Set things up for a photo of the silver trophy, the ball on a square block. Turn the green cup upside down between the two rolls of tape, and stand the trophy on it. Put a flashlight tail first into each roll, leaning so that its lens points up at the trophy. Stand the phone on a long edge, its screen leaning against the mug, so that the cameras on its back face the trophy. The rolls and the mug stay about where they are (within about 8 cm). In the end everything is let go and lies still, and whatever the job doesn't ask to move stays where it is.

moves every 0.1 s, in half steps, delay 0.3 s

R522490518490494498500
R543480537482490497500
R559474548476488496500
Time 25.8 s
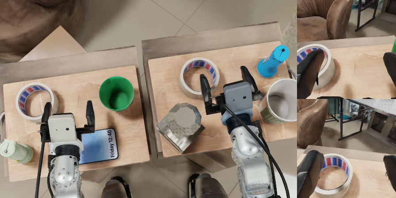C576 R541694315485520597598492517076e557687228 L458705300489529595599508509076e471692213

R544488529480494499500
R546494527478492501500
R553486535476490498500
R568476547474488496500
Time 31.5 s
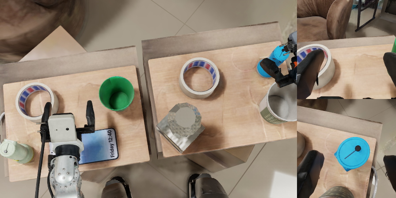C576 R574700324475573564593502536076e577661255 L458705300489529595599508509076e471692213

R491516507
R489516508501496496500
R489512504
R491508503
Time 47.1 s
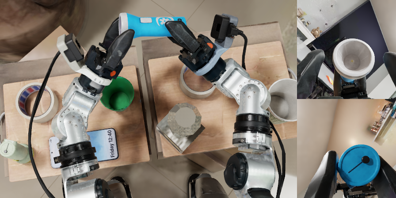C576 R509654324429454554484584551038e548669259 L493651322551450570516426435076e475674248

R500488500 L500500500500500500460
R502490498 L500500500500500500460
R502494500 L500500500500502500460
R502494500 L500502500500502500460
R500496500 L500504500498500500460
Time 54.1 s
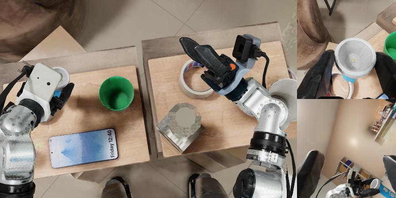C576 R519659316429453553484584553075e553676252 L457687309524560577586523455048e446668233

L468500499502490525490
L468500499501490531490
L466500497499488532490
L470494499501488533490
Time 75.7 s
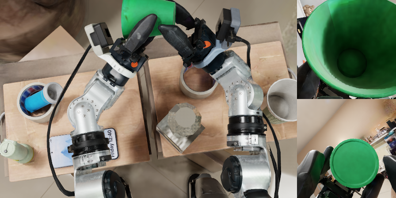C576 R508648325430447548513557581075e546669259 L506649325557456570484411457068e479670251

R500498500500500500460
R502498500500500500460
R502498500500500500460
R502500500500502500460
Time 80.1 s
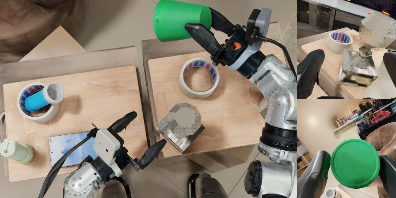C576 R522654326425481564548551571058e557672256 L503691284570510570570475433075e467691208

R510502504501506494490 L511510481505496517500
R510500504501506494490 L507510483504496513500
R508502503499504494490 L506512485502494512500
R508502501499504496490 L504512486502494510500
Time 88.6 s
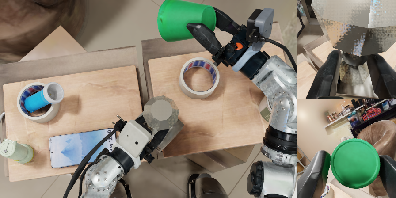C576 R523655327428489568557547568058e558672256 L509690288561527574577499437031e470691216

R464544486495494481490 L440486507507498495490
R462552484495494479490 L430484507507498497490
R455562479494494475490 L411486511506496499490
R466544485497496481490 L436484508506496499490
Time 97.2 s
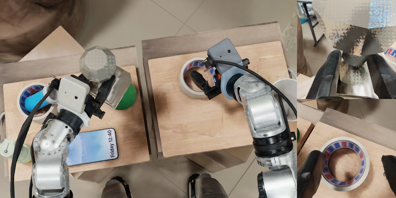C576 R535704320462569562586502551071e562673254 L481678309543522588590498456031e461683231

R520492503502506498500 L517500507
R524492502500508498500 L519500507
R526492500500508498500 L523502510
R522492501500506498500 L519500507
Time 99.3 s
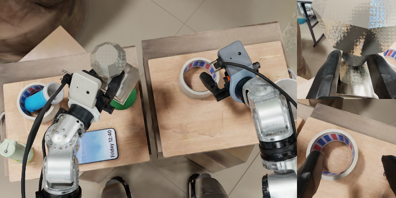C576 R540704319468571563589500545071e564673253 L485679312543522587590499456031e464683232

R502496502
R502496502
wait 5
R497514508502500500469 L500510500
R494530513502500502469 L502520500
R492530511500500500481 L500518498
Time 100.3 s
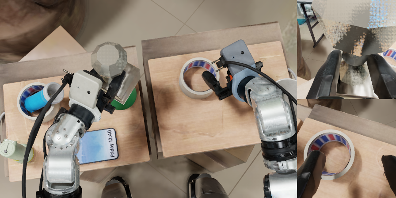C576 R541703319468570564589500545071e564673253 L485679312543522587590499456031e464684232

R491532507 L500520498
R491528509 L500518498
R491528509 L500520498
R491522507 L502518498
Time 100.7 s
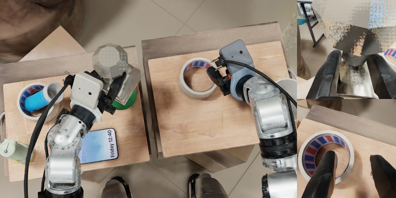C576 R541706321467569564590501544041e564674253 L486681312543522588590499456031e464684232

R493520507 L502514498
R491518507 L502514498
R491518505 L500514498
R490516502 L500514498
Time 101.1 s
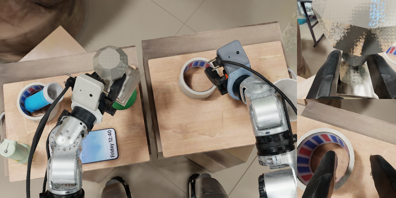C576 R541711322468570564590500544040e562674253 L486683312543522588590500456031e465685231

R491514503 L500512498
R490512502 L500510498
R491508503 L500510498
R492506501 L500510498
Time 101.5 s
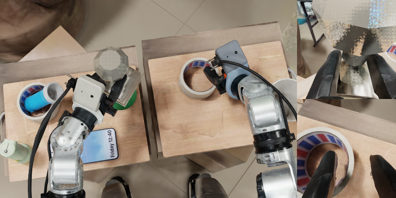C576 R540713323468570564590500544040e561674253 L486685312543522588590500456031e465685230

R492504499 L500510498
R492502499 L501510496
R492502499 L501510496
R492502499 L501510496
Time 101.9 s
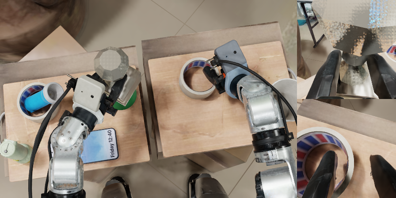C576 R540714324468570564590500544040e561673254 L486685312543521588590500456031e465685230

R492502499 L501510496
R492502499 L501510496
R492502499 L500508498
R494502499 L500508498
R496502499 L498508498
L500508498
L500508498
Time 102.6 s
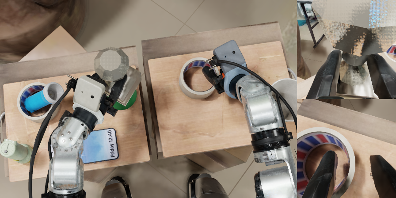C576 R540714324468570564590500544040e560673254 L486685312543520588590500456031e465685230

L500508498
L500508498
L500508498
L500508498
L500508498
L500506498
L500506498
L498506498
L498506498
L498506498
L498506498
L498506498
R498500500500500502460 L498506500498500500540
R500500500500500502460 L498506500498500500540
R500500500500500502475 L498504500498500500538
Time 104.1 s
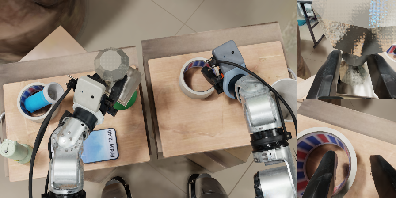C576 R539715324468570564590500545040e560673254 L486685312543521588590500456031e465685230

R502500498500500500488 L498498502500500500518
R502500500500502500488
R502500500500502500488 L498496502
L497496504
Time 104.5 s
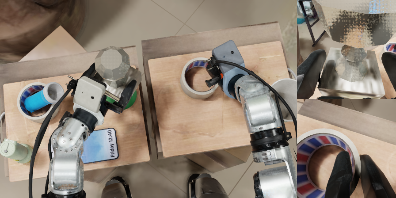C576 R539715324468570564589500545013e560673254 L486686311544522587590499456071e465686230

L497496504
R498496498 L485488477
R496490497 L471482451
R492486497 L464470434
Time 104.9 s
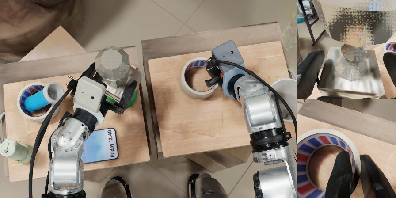C576 R539715324468570564589500545013e560673254 L486686311544522587589499455075e465686229

R494492497 L477470454
R490494498 L468476459502496500500
R488494498 L452486456498494502500
R484492498 L438488446493492503500
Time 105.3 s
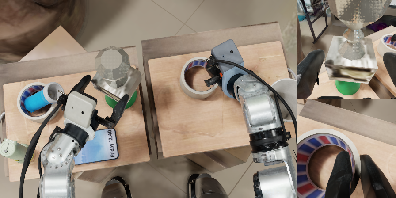C576 R538713324468570564590500544013e560673254 L482686303543524587590499456075e462687223

R488490500 L457486465
R488492500 L454492469496494501500
R486494500 L440500466491492503500
R482494499 L426504458489488506500
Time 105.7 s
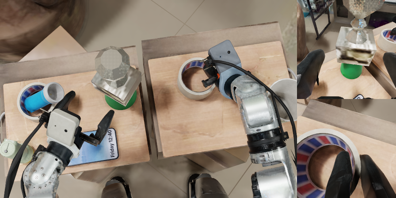C576 R537713323469570564590500544013e559674254 L475685295541527587591499458075e458687216

R486494500 L448498472493490505500
R488494502 L445498473493490505500
R486494502 L436502470489490504500
R482494499 L421508461487488506500
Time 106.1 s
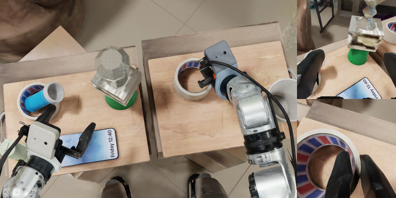C576 R535712323469570564590500544013e558674254 L465685288536533587593499462075e454685211

R486496498 L441506475491490505500
R486496500 L441506475491488505500
R486498500 L434506469489488506500
R484498500 L417510461485484508500
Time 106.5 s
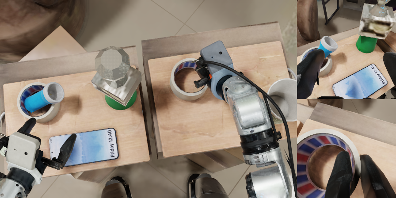C576 R532712322468570564590500544013e557674254 L455687282531541586594499467075e450682206

R488498500 L439504474491488505500
R488500500 L440508472491488505500
R488502500 L434512468487486506500
R486504500 L427516462485486508500
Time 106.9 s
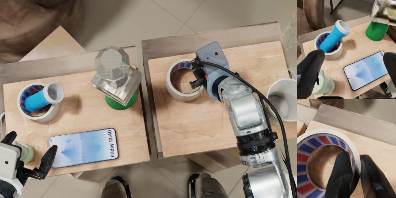C576 R530712322468570564590500544013e555675254 L446689277525549584596500472075e448679202

R490504500 L438510470489486506500
R492502501 L451512474491488505500
R494502501 L461512478493490505500
R494504501 L465512480493492505500
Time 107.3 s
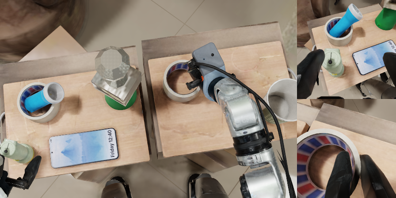C576 R528713322468570564590501544013e554675254 L437692271519557580597499477075e446675199

R496504501 L468510483493492503500
R496504501 L472506486495492503500
R496502501 L474506486495492503500
R496502501 L474504488495494503500
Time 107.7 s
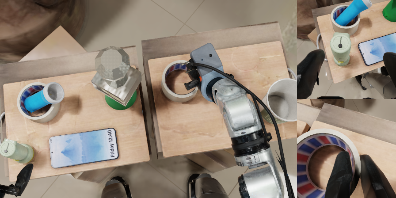C576 R528714322468570564590501544013e554675254 L433696268516561577598498481075e445674197

R496502501 L476504488495494503500
R496502501 L476506488495494505500
R496500499 L481504489497494504500
R496500499 L483500493499496504500
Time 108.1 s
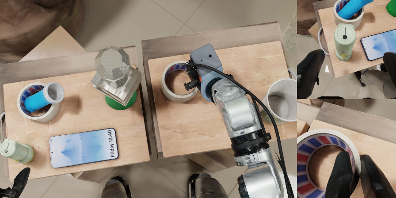C576 R528714322468570564590501544013e553675253 L431698266515564576599496483075e445674196

L484496496
L484496498
L484494498
L484494498
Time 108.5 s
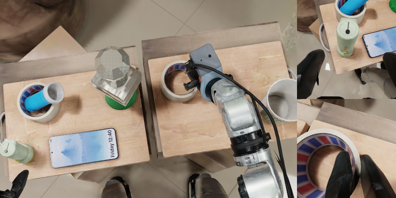C576 R527715322468570564590501544013e553675253 L430699264514565574599496484075e445673196

L486494498
L486494498
L486494498
L486494498
L486494498
L486494498
L490496498
L494498499
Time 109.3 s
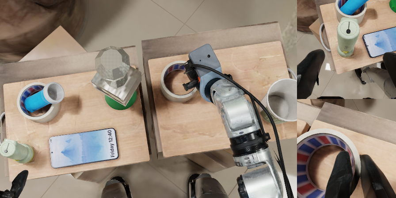C576 R527715322468570564590500544013e553675253 L429699264514565574599496484075e445673196

L496500499
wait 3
R500500500500500500528 L498514510
R500500500500500500528 L501528522499500504500
R502500500500500500521 L505538533
L509540534
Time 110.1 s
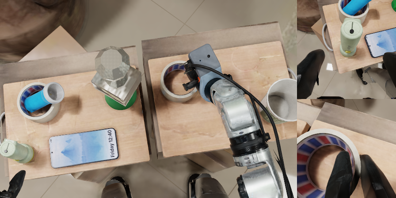C576 R527714322468570564590500544016e553675253 L428699264513565575599498485075e445673196

R505480493 L507536531
R508464485 L508530526
R511458481 L507524521
R512468486 L506518515
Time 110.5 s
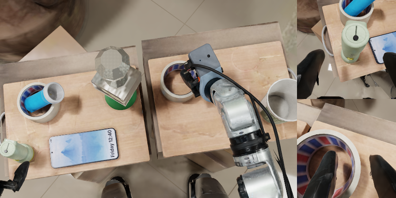C576 R527714322468569565590500545039e553675253 L429704270511565575599499486075e445675200

R512474490 L506514515
R512480490 L506512513
R512482490 L506510513
R509484491 L504508511
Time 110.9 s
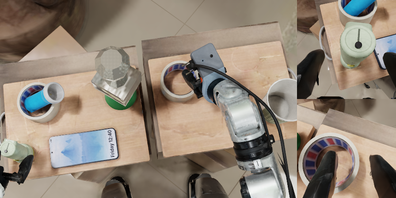C576 R527707320468569565589499545039e555676253 L429708273511566574599500486075e446677203

R509486491 L506506511
R509492493 L507504509
R507492495 L507504509
R509490495 L504506511
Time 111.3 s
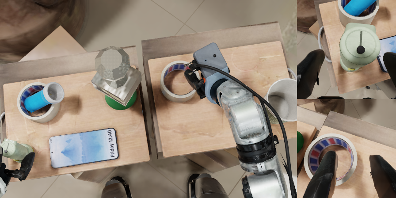C576 R528704319468569565589499545039e555676253 L429710275511566574599500486075e446677204

R509492495 L505504509
R507494497 L505502505
R504498499 L505500505
R506500501 L505498505
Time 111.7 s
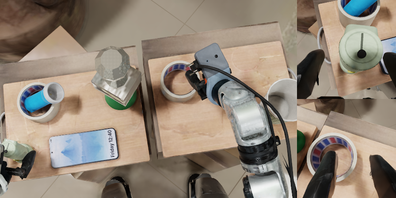C576 R529702318468569565589499545039e556675253 L429710275511566574599500486075e446678205

R506500501 L505500505
R506500501 L505500505
R506500501 L505498505
R506500501 L507498505
R506500501 L507498505
R506500501 L505498505
L505498505
L507498505
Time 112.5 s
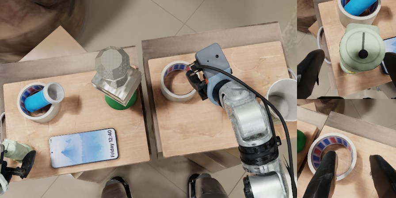C576 R529702317468569565589499545039e556675253 L429711276511566574599500486075e446678205

L505498505
L505498505
L507498505
L505498505
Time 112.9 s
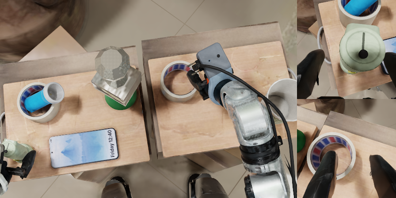C576 R529702317468569564590500544039e556675253 L429711276511566574599500486075e446678205

L505498505
L507498505
L505498505
L505498505
L505498505
L505498505
L505498505
L506498503
L504498503
L504498503
hold
L502498500500502500460
L502498500500502500460
L502498500502500500460
